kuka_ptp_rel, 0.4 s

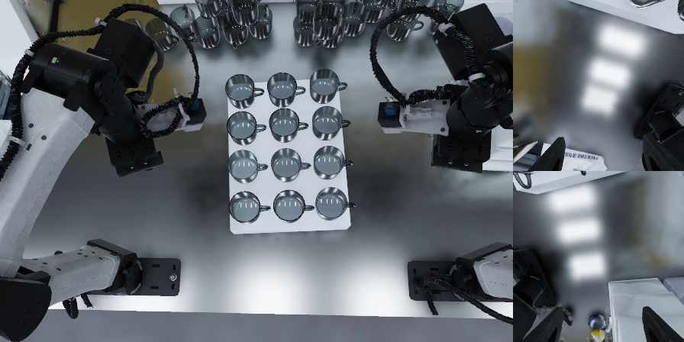R joints 21 79 78 -89 0 -60, 203 -230 191, 1 0 -100, 99 -15 1, 74. L joints -20 79 76 -88 0 52, 201 237 184, 0 0 -100, -95 -31 0, 72. Camera -15 8 851, 25 7 -96, 2 -100 -7

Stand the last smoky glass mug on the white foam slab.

R: GRIP(74.6)
L: PTP_REL {A1 1.49, A2 0.40, A3 0.29, A4 -0.05, A5 0.34, A6 1.75}
L: GRIP(74.2)
